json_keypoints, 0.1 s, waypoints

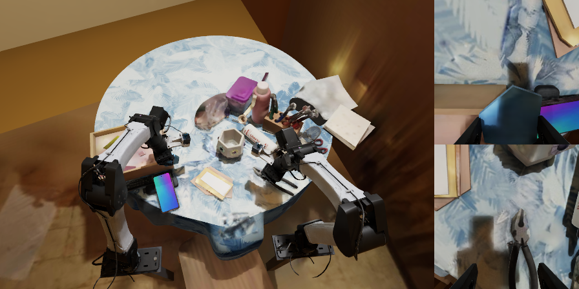R 261 -216 103, 26 30 -92, 75 -66 -1, 65. L 360 166 96, 2 -16 -99, -97 -24 2, 58. Camera -139 -7 942, 54 -3 -84, -9 -100 -2
{"right": {"points": [229.9, -252.1, 212.9, 228.7, -187.5, 103.2, 292.4, -243.7, 102.3]}, "left": {"points": [356.9, 185.2, 214.8, 321.8, 156.4, 97.2, 397.4, 175.1, 95.8]}}

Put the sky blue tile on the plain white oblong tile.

{"right": {"points": [230.2, -252.1, 212.3, 228.7, -187.3, 102.5, 293.1, -244.1, 101.7]}, "left": {"points": [335.5, 151.6, 214.0, 318.0, 126.7, 96.5, 354.3, 128.5, 96.4]}}
